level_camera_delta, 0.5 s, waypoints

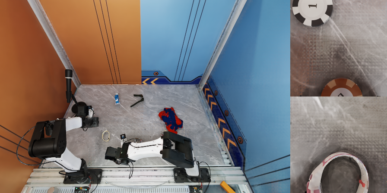R -102 830 250, -8 93 36, 96 -2 28, 98. L -377 841 471, -5 88 47, 99 0 11, 66. Camera 855, 1 75 66, 100 -1 0

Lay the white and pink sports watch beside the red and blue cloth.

R499507506499499501492 L501504503501499500499
